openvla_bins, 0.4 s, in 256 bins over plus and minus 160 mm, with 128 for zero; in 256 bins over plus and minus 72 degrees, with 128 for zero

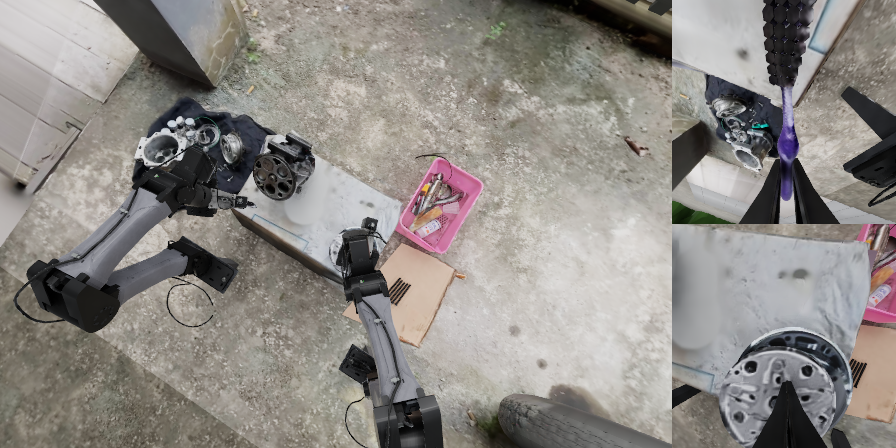R 56 69 810, 0 -27 96, 95 30 9, 0. L -356 -70 810, -8 1 100, -11 99 -1, 13. Camera 1119, 0 -18 -98

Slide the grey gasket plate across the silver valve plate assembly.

130 128 108 128 128 128 0 158 151 131 126 128 124 0
